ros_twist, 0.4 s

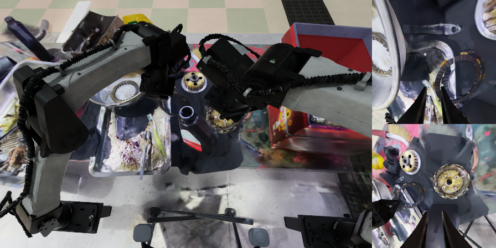R 319 -50 154, 38 13 -91, -50 -80 -32, 25. L 386 149 83, 8 17 -98, -5 -98 -17, 26. Camera 61 19 572, 42 5 -91, 5 -100 -3

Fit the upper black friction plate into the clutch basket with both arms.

right_twist: {linear: {x: 0.000, y: 0.000, z: 0.000}, angular: {x: 0.00, y: 0.00, z: 0.00}}
right_gripper: {position: 0.025}
left_twist: {linear: {x: -0.001, y: 0.000, z: -0.010}, angular: {x: 0.00, y: 0.00, z: 0.00}}
left_gripper: {position: 0.025}
